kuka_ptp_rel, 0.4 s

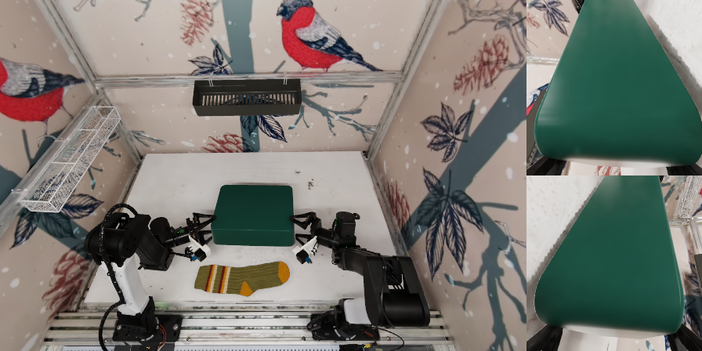R joints -1 81 19 29 -56 -112, 291 -171 100, 48 83 -29, 24 19 95, 94. L joints -6 112 20 83 60 92, 310 126 86, 40 -91 -8, -12 3 -99, 87. Camera -124 -67 888, 64 1 -77, 0 -100 -2

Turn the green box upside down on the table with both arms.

R: PTP_REL {A1 0.09, A2 -0.06, A3 0.08, A4 -0.92, A5 0.07, A6 -0.51}
L: PTP_REL {A1 -0.08, A2 -0.08, A3 -0.07, A4 -0.10, A5 -0.01, A6 -0.20}
L: GRIP(69.2)
